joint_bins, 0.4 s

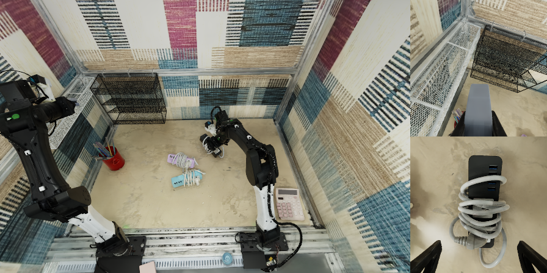R joints 19 123 107 -51 -8 -19, 475 -124 101, 29 26 -92, 63 -77 -2, 89. L joints 27 100 134 -65 17 -3, 416 459 451, 86 11 -49, 23 -95 19, 24. Camera -113 -55 890, 63 -1 -78, -3 -100 -1

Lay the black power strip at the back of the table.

128 128 129 128 128 128 248 134 142 145 129 119 139 0
